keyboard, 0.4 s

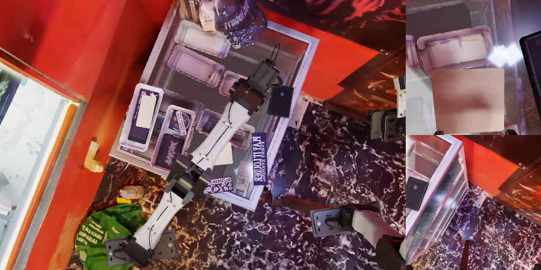R 438 1015 150, -6 87 49, 99 -1 14, 92. L 144 1292 239, 15 97 20, 86 -3 -50, 48. Camera 1333, 0 100 9, 100 0 0

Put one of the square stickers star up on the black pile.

L> a1 f12 s1 x14
